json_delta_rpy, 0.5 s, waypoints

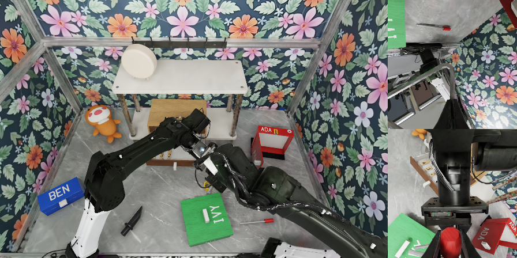R 229 -106 294, 71 33 -63, 65 -66 38, 23. L 249 -147 216, -44 -75 -48, 64 -64 41, 5. Camera -130 -44 883, 64 -1 -76, 0 -100 1

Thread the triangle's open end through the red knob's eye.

{"right": {"position": {"x": 2.9, "y": 2.4, "z": 0.2}, "rotation": {"roll": 0.5, "pitch": 0.3, "yaw": 0.1}, "grip": 0.14}, "left": {"position": {"x": 1.4, "y": 0.4, "z": -0.5}, "rotation": {"roll": 0.0, "pitch": 0.0, "yaw": -0.1}, "grip": 0.00}}
